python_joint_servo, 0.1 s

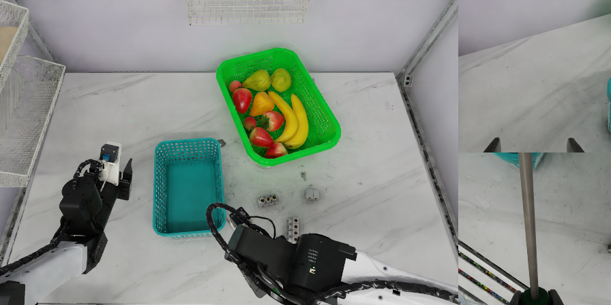R joints 68 79 62 -57 7 32, 126 -44 136, 21 20 -96, 58 -81 -4, 20. L joints -3 79 17 43 0 14, 365 284 120, 94 -5 -33, -14 -96 -23, 47. Camera 23 18 799, 48 0 -88, 0 -100 1
right.servo_j([1.182, 1.383, 1.075, -0.992, 0.123, 0.555])
right.gripper.move(0.020)
left.servo_j([-0.047, 1.376, 0.295, 0.743, -0.002, 0.249])
left.gripper.move(0.047)

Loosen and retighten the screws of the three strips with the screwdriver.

right.servo_j([1.173, 1.306, 1.065, -0.956, 0.206, 0.777])
right.gripper.move(0.000)
left.servo_j([-0.093, 1.237, 0.287, 0.638, 0.119, 0.425])
left.gripper.move(0.046)
